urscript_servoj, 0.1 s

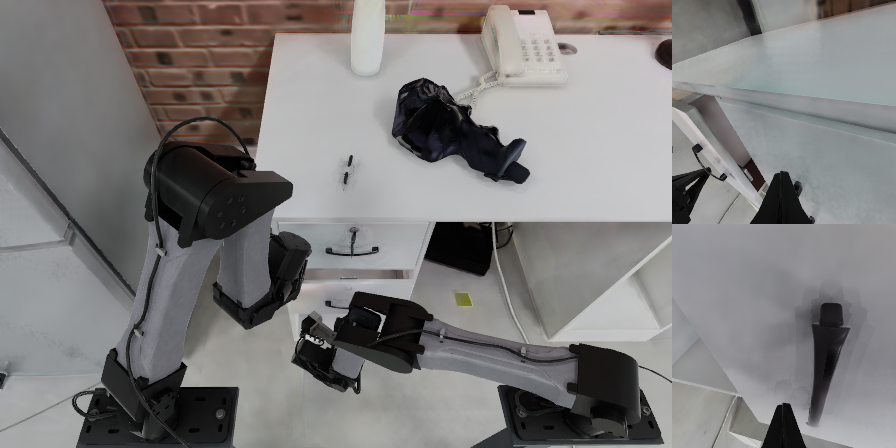R joints 67 197 112 15 74 -20, 299 -5 57, 92 -30 -26, 24 -8 97, 0. L joints -38 127 24 62 -21 -103, 319 129 295, 77 -16 -62, 58 -22 78, 0. Camera -126 58 1002, 60 -1 -80, -1 -100 1
servoj([1.1753, 3.4454, 1.9630, 0.2604, 1.2973, -0.3532]) # right
rq_move(255) # right
servoj([-0.6718, 2.2210, 0.4243, 1.0820, -0.3632, -1.7913]) # left
rq_move(255) # left

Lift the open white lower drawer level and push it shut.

servoj([1.1697, 3.4408, 1.9683, 0.2322, 1.3084, -0.3483]) # right
